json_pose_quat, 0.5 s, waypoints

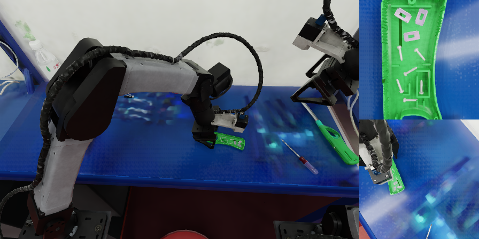R 269 -240 240, 32 45 -83, 82 -58 0, 93. L 272 -61 15, -9 -32 -94, -98 21 2, 65. Camera -79 7 555, 61 6 -79, 6 -100 -3
{"right": {"position": [0.269, -0.240, 0.240], "rotation": [0.133, -0.850, -0.440, -0.257], "gripper": 0.093}, "left": {"position": [0.272, -0.061, 0.015], "rotation": [0.137, 0.622, -0.765, 0.096], "gripper": 0.065}}

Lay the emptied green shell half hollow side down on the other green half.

{"right": {"position": [0.270, -0.226, 0.229], "rotation": [0.114, -0.849, -0.462, -0.228], "gripper": 0.068}, "left": {"position": [0.272, -0.029, 0.063], "rotation": [0.181, 0.632, -0.747, 0.104], "gripper": 0.086}}
